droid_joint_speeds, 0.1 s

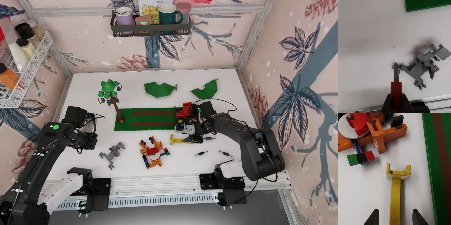R joints 15 75 35 -32 -36 -69, 206 -145 71, 7 63 -77, 100 -3 7, 41. L joints -10 49 45 -71 0 1, 158 276 140, 26 -4 -97, -17 -98 -1, 13. Camera -193 -48 893, 55 -3 -83, -4 -100 0

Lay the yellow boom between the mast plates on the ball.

[0.52, 0.19, 0.34, -0.26, 0.60, 0.39, 0.61, 0.00, 0.00, 0.00, 0.00, 0.00, 0.00, 1.00]
